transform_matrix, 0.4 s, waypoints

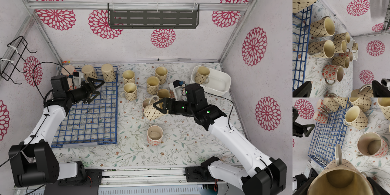R 268 -85 236, 41 74 -54, 30 -66 -68, 77. L 376 211 227, 59 -71 -39, 6 -45 89, 91. Camera -104 0 913, 52 -2 -85, -3 -100 1
right matrix: 0.861 0.304 0.408 0.268 -0.116 -0.663 0.740 -0.085 0.495 -0.684 -0.536 0.236; gripper: 0.077
left matrix: 0.807 0.057 0.588 0.376 0.547 -0.448 -0.707 0.211 0.223 0.892 -0.393 0.227; gripper: 0.091

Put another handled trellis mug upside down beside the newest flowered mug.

right matrix: 0.822 0.371 0.431 0.313 -0.282 -0.393 0.875 -0.049 0.495 -0.841 -0.219 0.280; gripper: 0.036
left matrix: 0.808 0.079 0.583 0.363 0.579 -0.289 -0.763 0.176 0.108 0.954 -0.279 0.249; gripper: 0.092
